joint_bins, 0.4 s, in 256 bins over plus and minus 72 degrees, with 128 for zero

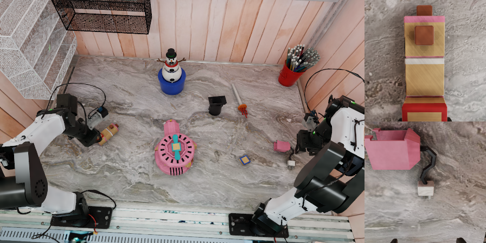R joints -33 96 77 -74 2 -27, 237 -466 115, -6 0 -100, -10 -99 0, 47. L joints 10 86 49 -41 15 45, 286 309 49, 24 -22 -95, -61 -79 3, 31. Camera -91 -30 853, 50 1 -86, 4 -100 2

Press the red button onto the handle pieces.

128 128 127 130 128 128 132 128 128 128 128 128 128 52
